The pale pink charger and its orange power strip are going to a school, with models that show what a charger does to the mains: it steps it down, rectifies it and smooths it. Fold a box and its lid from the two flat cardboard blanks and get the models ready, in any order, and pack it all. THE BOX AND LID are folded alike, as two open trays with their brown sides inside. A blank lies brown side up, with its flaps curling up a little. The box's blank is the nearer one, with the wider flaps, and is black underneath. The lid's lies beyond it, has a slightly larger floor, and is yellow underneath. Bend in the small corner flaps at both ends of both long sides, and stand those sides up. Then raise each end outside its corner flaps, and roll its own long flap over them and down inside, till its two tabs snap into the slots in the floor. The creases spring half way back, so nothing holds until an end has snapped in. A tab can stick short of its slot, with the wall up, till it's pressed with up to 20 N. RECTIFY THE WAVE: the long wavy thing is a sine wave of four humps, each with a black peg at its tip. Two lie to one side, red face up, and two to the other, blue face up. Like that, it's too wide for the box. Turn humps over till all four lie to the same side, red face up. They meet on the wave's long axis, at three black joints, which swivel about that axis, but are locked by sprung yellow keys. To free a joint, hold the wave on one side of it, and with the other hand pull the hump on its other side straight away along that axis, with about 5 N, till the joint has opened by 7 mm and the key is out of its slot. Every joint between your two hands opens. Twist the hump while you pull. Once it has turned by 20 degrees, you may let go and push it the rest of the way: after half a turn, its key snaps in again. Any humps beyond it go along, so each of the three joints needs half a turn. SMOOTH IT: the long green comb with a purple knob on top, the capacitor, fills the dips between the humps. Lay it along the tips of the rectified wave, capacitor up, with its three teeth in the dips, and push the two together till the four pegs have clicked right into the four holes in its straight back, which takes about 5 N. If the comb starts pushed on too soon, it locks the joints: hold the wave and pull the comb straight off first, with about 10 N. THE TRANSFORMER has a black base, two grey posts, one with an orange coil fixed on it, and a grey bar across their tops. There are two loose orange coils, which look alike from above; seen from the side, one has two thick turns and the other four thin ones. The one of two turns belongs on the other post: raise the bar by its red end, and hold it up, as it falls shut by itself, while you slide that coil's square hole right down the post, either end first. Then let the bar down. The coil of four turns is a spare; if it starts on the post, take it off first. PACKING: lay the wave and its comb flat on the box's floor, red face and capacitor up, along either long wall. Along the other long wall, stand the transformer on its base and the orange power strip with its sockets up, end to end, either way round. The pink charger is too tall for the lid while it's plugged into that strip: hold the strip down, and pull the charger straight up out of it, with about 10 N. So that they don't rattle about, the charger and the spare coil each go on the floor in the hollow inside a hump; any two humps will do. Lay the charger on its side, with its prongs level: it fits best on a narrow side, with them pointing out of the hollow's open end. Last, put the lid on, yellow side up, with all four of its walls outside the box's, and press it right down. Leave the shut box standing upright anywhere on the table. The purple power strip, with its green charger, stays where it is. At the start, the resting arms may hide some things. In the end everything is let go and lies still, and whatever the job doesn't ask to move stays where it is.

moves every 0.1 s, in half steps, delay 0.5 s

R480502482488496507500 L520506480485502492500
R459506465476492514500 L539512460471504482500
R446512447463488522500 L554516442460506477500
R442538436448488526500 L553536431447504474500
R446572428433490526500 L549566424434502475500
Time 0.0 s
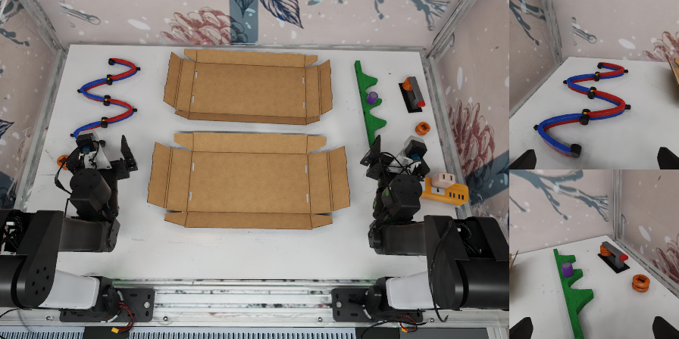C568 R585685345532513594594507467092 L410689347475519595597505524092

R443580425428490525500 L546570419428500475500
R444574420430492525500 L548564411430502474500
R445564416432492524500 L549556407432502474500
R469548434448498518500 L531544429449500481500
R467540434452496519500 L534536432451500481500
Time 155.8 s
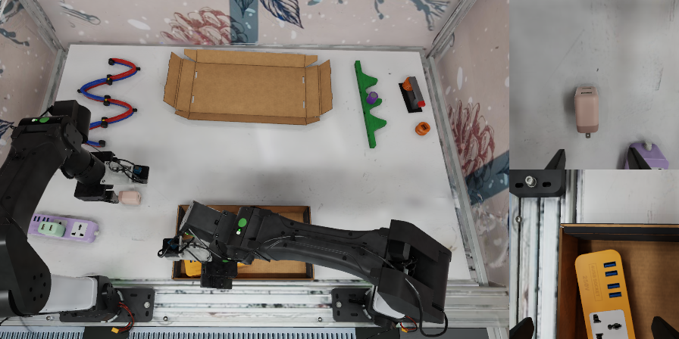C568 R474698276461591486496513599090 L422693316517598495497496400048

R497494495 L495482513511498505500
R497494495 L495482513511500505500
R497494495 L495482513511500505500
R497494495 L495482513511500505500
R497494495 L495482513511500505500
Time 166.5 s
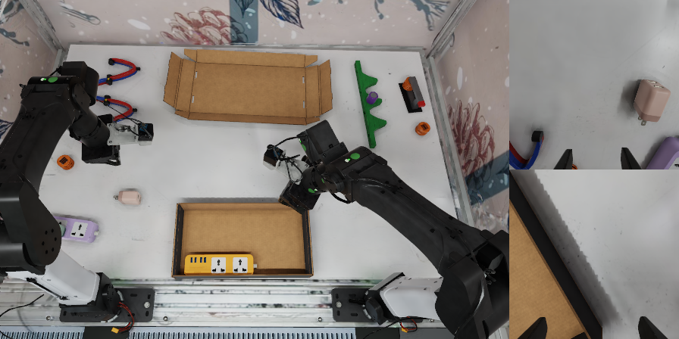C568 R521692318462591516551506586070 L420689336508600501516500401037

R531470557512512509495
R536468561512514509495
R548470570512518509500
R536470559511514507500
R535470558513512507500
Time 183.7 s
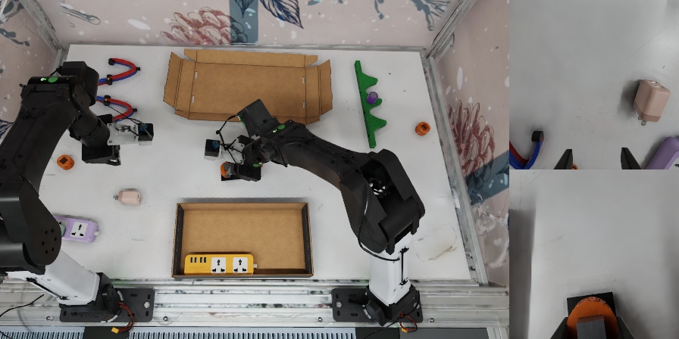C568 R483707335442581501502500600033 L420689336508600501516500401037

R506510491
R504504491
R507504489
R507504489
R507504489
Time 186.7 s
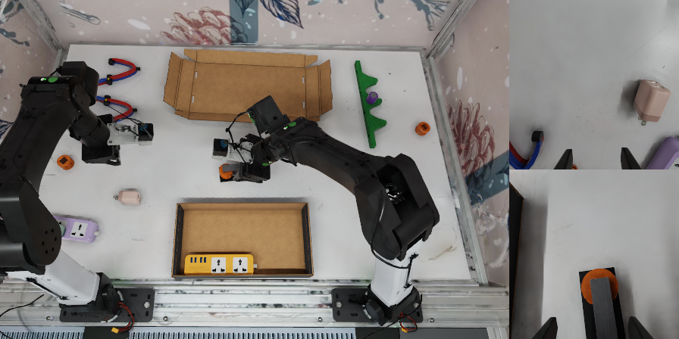C568 R489701334442582501501500600055 L420689336508600501516500401037

R575470546513558505500
R574468548515558506500
R574468548515560506500
R577470547515560506500
R579470545515560506500 L529506499500498500500
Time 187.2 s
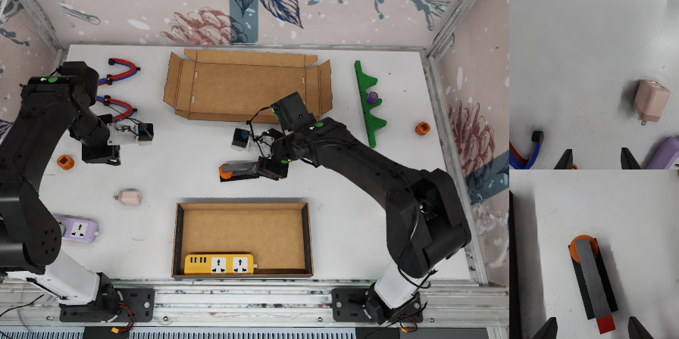C568 R501696336443582512519499598055 L420689336508600501516500401037

R581470546517560506500 L558510500500494500500
R581468546517560506500 L580514504
R582468544517560506500 L583516505500492500500
R584468544517560506500 L579514506500490502500
R586468543517562506500 L576512509501490502500
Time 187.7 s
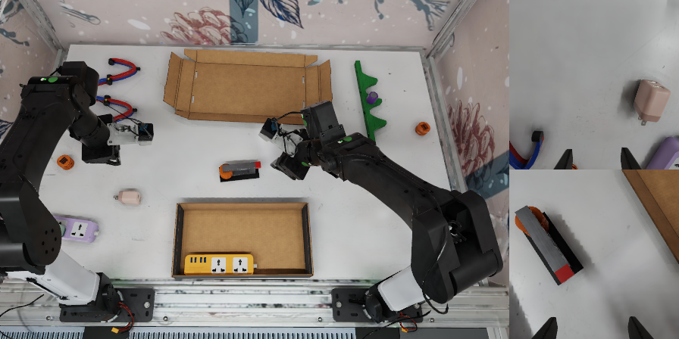C568 R516695340451581533550495587055 L421689336508600501516500401037

R586468543517562504500 L578508512502490500500
R587468541517562504500 L577504516506490501500
R589466539517562504500 L578504518506490501500
R591466538517562504500 L579506514504492501500
R592468536517562504500 L579506514504492501500
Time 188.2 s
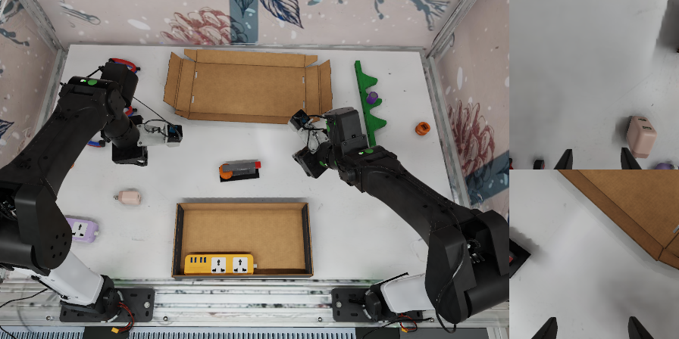C568 R531695345465579551576492565055 L437690336508600501514500401037

R590472536517562504500 L577506514504490501500
R590474534517562504500 L578504512504490501500
R592476534518562503500 L578504512503492503500
R594474536518562503500 L576506509503492503500
R594474536518562503500 L577506507501492504500
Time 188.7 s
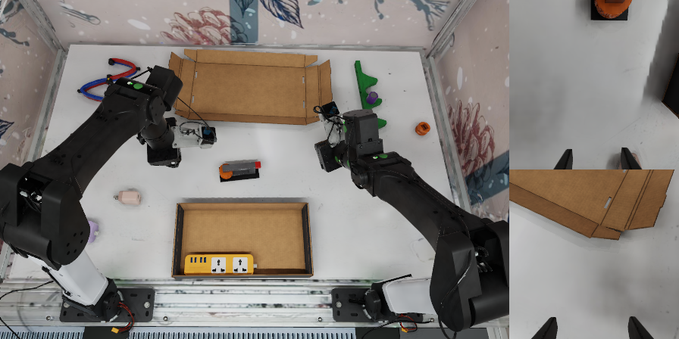C568 R546694349484576562593490536055 L455692336509600501514499401037

R594476535516562502500 L573508504501492504500
R594470536518562503500 L573508506501492504500
R593466538520562501500 L571508504499492504500
R594466535520562501500 L571508504499492504500
R595470531518564501500 L572508502499494504500
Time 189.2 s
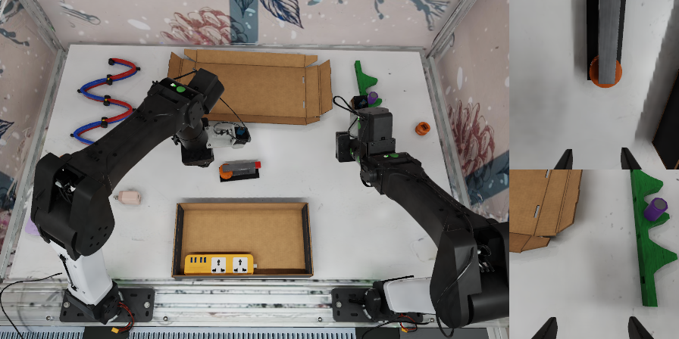C568 R562694354505573568599490503055 L472693337509600502514500401037

R596470529519564499500 L570508499499494504500
R596470527517564498500 L572506502501496504500
R596474521515562498500 L573506504501496502500
R597476517513564497500 L545504503
R595478514513564497500 L515506500499496504500
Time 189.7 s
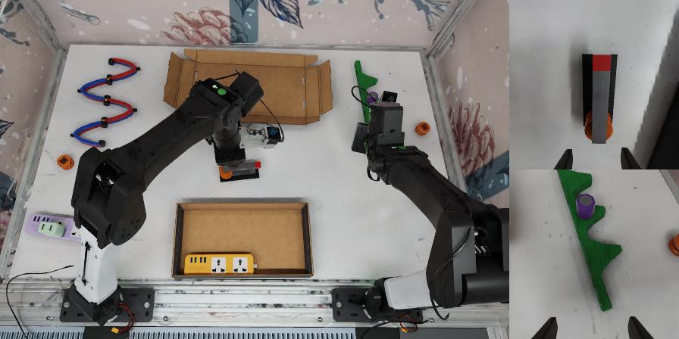C568 R577694357527572564595491470055 L490694338509600502515500401037

R594478512511562497500 L492506498499494506500
R595480510511562497500 L491504504499496506500
R590482511512560495500 L492502506
R586484512512556495500 L492502508
R567500511512544495500 L492506506
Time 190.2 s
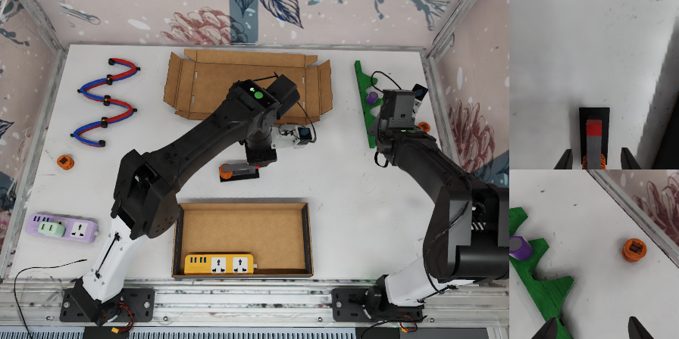C568 R593693362547569555579494440055 L506695338511599503513501401037

R551512509511534497500 L492506506
R534510503509524496500 L494506509
R522508504509516496500 L494506509
R517500506510510494500 L494506509
R515500506510508494500 L494506509
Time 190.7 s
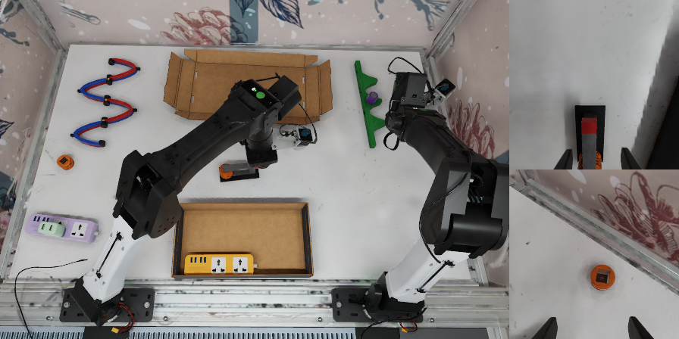C568 R607693366562567541557497418055 L506695337510600501514500401037

R512508501505508495500 L494506509
R511514497503508497500 L494506509
R511514497503508497500 L494506509
R509514498503506497500 L494506509
R509514498503506497500 L496506507
